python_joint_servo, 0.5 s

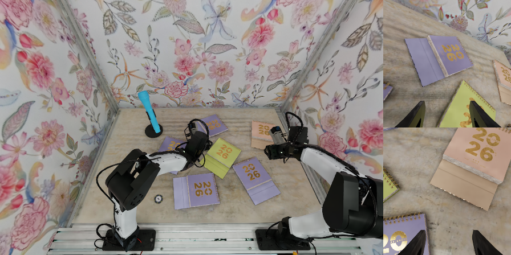R joints -12 88 53 -23 -11 -21, 368 -348 92, 54 9 -84, 20 -98 3, 57. L joints -41 110 63 16 -18 -43, 429 1 110, 82 -29 -50, -4 -89 46, 53. Camera -61 60 798, 64 0 -77, 0 -100 0
right.servo_j([-0.209, 1.531, 0.919, -0.409, -0.194, -0.363])
right.gripper.move(0.057)
left.servo_j([-0.707, 1.928, 1.100, 0.278, -0.317, -0.755])
left.gripper.move(0.053)

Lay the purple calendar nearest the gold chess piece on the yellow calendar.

right.servo_j([-0.314, 1.708, 1.115, -0.959, -0.488, -0.614])
right.gripper.move(0.056)
left.servo_j([-1.037, 2.145, 1.585, -0.372, -0.232, -1.380])
